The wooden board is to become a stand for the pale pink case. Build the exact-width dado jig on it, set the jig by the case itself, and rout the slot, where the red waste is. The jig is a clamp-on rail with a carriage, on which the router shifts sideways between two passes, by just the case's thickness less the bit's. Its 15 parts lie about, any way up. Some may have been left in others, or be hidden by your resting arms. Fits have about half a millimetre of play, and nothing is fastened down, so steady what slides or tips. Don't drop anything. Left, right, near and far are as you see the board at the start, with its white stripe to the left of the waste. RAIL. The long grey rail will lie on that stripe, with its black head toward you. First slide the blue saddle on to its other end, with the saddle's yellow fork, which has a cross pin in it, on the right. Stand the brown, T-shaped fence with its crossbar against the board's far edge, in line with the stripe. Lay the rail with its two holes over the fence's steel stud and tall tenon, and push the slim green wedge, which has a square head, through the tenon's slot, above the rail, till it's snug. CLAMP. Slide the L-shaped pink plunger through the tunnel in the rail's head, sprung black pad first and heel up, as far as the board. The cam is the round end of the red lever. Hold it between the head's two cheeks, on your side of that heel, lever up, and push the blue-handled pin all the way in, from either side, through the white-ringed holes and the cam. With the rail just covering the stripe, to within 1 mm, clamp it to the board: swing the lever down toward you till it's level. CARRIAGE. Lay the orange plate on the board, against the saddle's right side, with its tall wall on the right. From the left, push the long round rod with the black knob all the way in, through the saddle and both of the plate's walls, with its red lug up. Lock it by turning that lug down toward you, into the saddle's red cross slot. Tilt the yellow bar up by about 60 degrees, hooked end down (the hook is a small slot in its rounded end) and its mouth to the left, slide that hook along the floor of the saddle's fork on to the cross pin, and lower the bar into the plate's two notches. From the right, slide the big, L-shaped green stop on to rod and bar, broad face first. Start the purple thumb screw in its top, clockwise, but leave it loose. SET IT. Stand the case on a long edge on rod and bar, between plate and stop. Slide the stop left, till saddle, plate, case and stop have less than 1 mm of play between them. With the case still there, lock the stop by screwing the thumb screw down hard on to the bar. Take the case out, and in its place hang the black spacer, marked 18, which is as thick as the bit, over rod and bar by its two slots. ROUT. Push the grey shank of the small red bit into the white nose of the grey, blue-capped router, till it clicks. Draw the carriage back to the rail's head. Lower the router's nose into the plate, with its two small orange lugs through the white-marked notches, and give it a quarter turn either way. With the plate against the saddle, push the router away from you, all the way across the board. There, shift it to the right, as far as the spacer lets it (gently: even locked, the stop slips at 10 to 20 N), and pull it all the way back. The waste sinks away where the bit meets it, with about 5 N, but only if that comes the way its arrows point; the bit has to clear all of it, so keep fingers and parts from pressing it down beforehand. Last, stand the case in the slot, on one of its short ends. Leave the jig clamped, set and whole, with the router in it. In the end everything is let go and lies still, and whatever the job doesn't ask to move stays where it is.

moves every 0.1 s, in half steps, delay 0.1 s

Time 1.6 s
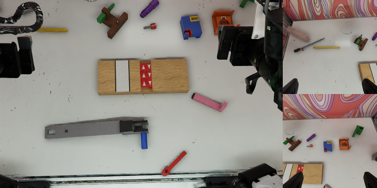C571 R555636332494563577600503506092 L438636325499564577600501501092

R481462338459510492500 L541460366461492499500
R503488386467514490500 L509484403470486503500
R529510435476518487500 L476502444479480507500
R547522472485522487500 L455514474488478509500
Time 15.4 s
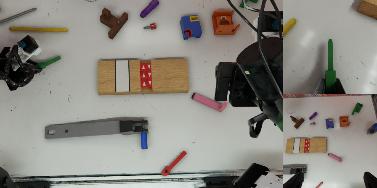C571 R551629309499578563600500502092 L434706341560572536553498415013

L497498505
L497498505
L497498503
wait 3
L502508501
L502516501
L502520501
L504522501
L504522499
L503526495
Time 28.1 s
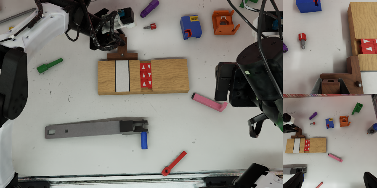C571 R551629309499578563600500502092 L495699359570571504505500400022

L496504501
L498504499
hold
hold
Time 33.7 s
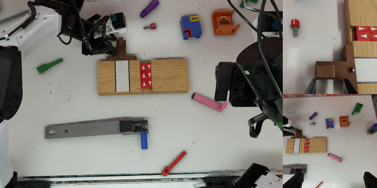C571 R551629309499578563600500502092 L488701356569573501507495400037

L499448506513504493500
L503460505511504493500
L504460507511504493500
L506460507511504493500
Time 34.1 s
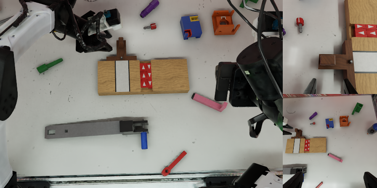C571 R551629309499578563600500502092 L486699357569573502507495400037

L506462509511502493500
L506470509509502494500
L504484507505500497500
L501498506
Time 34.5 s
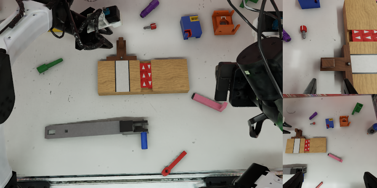C571 R551629309499578563600500502092 L486694357571571503506499400037

L500506502
L499506502
L500506502
L498506500
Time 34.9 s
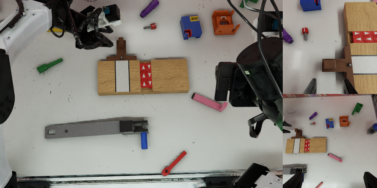C571 R551629309499578563600500502092 L487693358571570504506500400037

L500506498
L498506499
L498508499
L498506499
L500506498
L523494501500498500540
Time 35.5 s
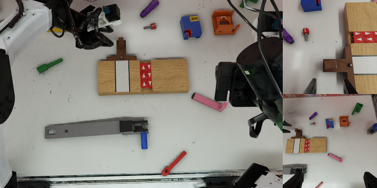C571 R551629309499578563600500502092 L487693358571570504506501400037

L547480505500496500540
L579480518503486497536
L604482530507478496515
L624498546509468487508
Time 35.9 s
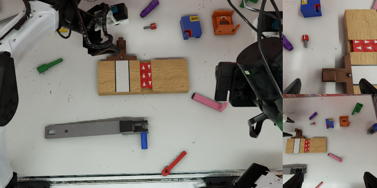C571 R551629309499578563600500502092 L494691357572569505507500400087

L632510560510460481500
L639528573507456471500
L642548574502454467500
L640556577498460467500
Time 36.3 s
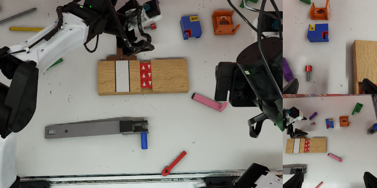C571 R551629309499578563600500502092 L516691361577562518519504402091

L641546581500464467500
L598512573506472474500
L549492556506478482500
L513486538506484490500
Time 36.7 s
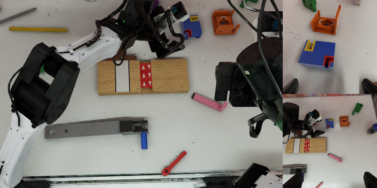C571 R551629309499578563600500502092 L536701366581554525531498405091

L499488539506488492500
L498496533507490496500
L497498530505492497500
L497504523504492499500
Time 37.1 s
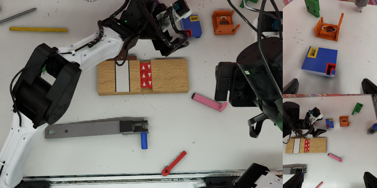C571 R551629309499578563600500502092 L537698369582550528534498406091

L497510513
L499514504
L500512500
L501504498
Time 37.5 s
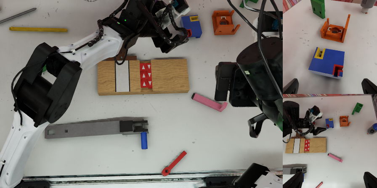C571 R551629309499578563600500502092 L537699371581550531537499407091

hold
L501496498
L501496498
L501496498
L501496498
L501496498
L501496498
L501496498
L501496498
L515504502
L527512510
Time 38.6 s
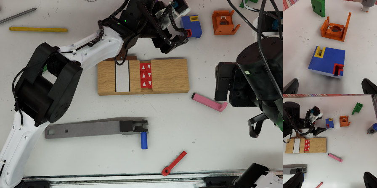C571 R551629309499578563600500502092 L537699371581550531537499407091

L537522516
L532540513
L525554502491498506500
L514548497489498507500
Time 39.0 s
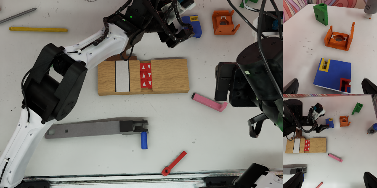C571 R551629309499578563600500502092 L542698376582546533537502407091

L510540498491498506500
L509532502493498506500
L511530503495498503500
L513534501493498506500
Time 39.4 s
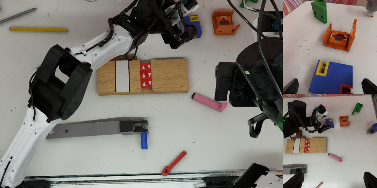C571 R551629309499578563600500502092 L544701376582547533537501407091

L514540497493498506500
L514540497491498506500
L507536494491498506500
L501532496493498506500
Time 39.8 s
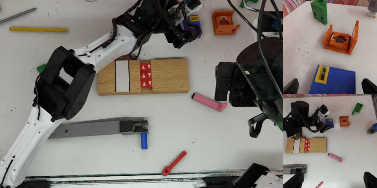C571 R551629309499578563600500502092 L547702377582547533537501407091

L497528495493498506500
L497528495493498506500
L497528495493498506500
L497526495493498504500
L499524494495500503500
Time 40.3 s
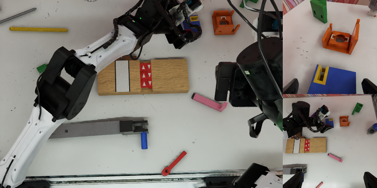C571 R551629309499578563600500502092 L547703377581548533537500407091

L499520496
L499512496
hold
L502496500
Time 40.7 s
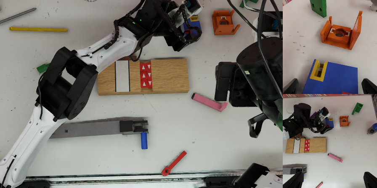C571 R551629309499578563600500502092 L546707377580550532538499407091

L502494500
L500494500
L500494500
L500494500
L500494500
L500494502
L500494502
L500494502
L500494500500500500495
L500496500500500500495
L500496500500500500495
L500496500500500500495
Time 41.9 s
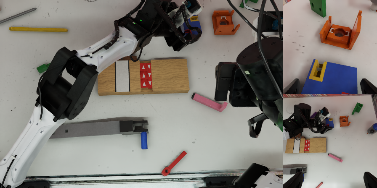C571 R551629309499578563600500502092 L547707376580550532538499407087

L500496502500500500495
L500496500500500500495
L500496500500500500495
L500496500500500500495
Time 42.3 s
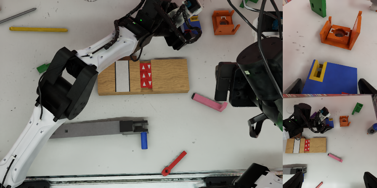C571 R551629309499578563600500502092 L547706376580550532538499407080

L500496500500500500495
L500496500500500500495
L500496502502500500495
L500496502502500500495
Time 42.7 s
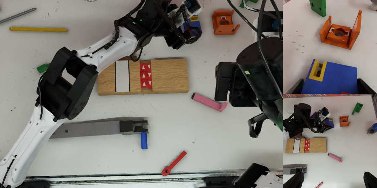C571 R551629309499578563600500502092 L547707376580551532538498407073

L500496502502500500495
L500496502502500500495
L500496502502500500495
L500496502502500500495
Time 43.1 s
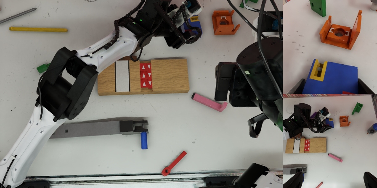C571 R551629309499578563600500502092 L547707376580551532538498407070

L502496500502500500509
L500496500
L500496502
L500496502
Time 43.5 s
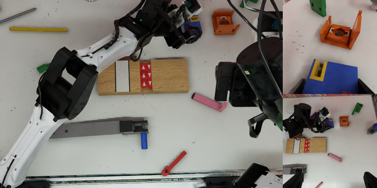C571 R551629309499578563600500502092 L547707376580551532538498407070

L500496502
hold
L500496502
hold
L500496502
hold
hold
hold
hold
L500496502500500500490
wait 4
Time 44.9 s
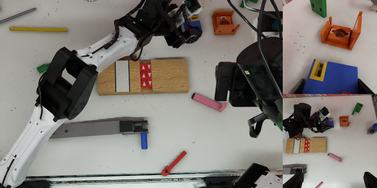C571 R551629309499578563600500502092 L547706377580550532538499407070

hold
hold
L499504496
L499504496
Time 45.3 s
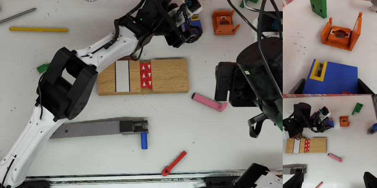C571 R551629309499578563600500502092 L547706377580550532538499407070

L501504498
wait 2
L500502498500500498523
L500502498500500498523
L500502498500500498516
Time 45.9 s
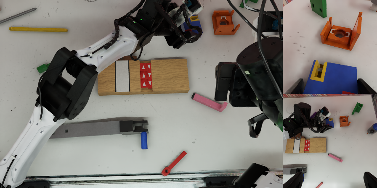C571 R551629309499578563600500502092 L547706377580550532538499407083

L500504498
L499506496
L499506496
L484502496
